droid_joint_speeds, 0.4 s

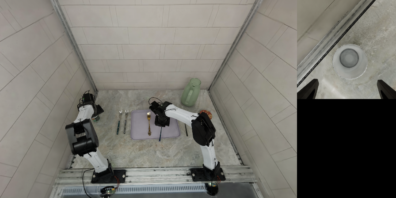R joints 41 121 97 -65 5 54, 313 -43 62, 7 -6 -100, 20 98 -4, 4. L joints 20 101 74 -37 -11 -19, 388 475 107, 35 31 -88, 65 -76 -1, 92. Camera -124 73 891, 65 -2 -76, -2 -100 1

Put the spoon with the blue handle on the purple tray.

[-0.08, 0.45, 0.46, 0.20, -0.02, -0.23, 1.00, 0.00, 0.00, -0.01, 0.00, -0.01, -0.01, 0.00]
